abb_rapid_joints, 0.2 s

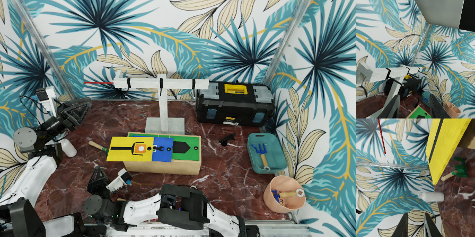R joints 85 130 83 42 64 87, 199 230 177, 93 36 -5, -1 -12 -99, 23. L joints 14 71 46 66 61 -60, 330 227 424, 56 -77 30, -81 -44 39, 43. Camera -108 -64 896, 62 -2 -78, 0 -100 2
T_ROB_R: MoveAbsJ [85.2,130.4,83.2,42.4,64.0,87.4], vmax, fine, tool0;
T_ROB_R: g_MoveTo 23.3;
T_ROB_L: MoveAbsJ [13.6,70.8,45.7,65.6,61.4,-59.9], vmax, fine, tool0;
T_ROB_L: g_MoveTo 43.1;

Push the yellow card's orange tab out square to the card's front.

T_ROB_R: MoveAbsJ [86.1,136.3,83.1,54.5,77.7,84.9], vmax, fine, tool0;
T_ROB_R: g_MoveTo 23.9;
T_ROB_L: g_MoveTo 43.6;
